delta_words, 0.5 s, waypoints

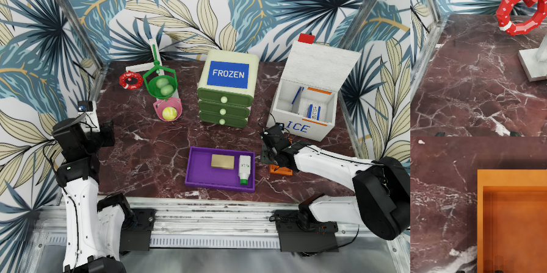R 236 817 364, 7 89 44, 99 1 -16, 20. L -348 634 398, -7 48 87, 100 2 7, 44. Camera 844, -2 88 48, 100 2 0

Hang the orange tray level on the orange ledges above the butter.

R right 0 close 17 L open 1
